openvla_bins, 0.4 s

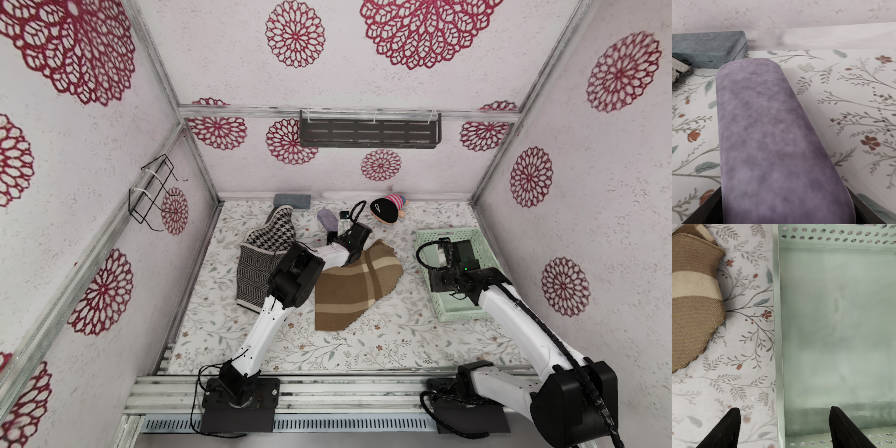R 323 164 849, 5 14 99, 99 -11 -4, 58. L 5 38 1095, -28 -32 91, 96 -4 28, 65. Camera 902, 2 -64 -77

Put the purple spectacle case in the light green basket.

109 118 134 118 124 147 179 134 145 101 129 143 163 69
